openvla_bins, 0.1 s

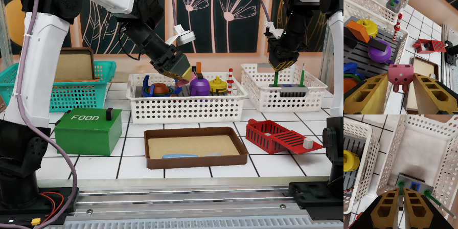R 321 -142 1093, -15 68 71, 94 -13 31, 6. L 32 -102 968, 71 65 29, 33 6 -94, 42. Camera 403, 0 -93 -37

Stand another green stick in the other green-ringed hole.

128 130 129 128 128 128 0 128 128 128 128 128 128 84
